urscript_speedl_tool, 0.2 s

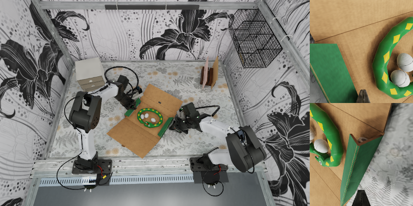R 109 900 351, -62 78 9, 76 62 -20, 0. L -111 903 485, 48 87 -6, 56 -36 -75, 0. Camera 936, 1 87 50, 100 -2 0

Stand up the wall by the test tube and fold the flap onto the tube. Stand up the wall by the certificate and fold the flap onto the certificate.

speedl(in_tool([0.000, 0.000, 0.000, 0.00, 0.00, 0.00]), a=5) # right
rq_move(255) # right
speedl(in_tool([0.021, 0.045, -0.014, 0.03, 0.03, 0.14]), a=5) # left
rq_move(255) # left
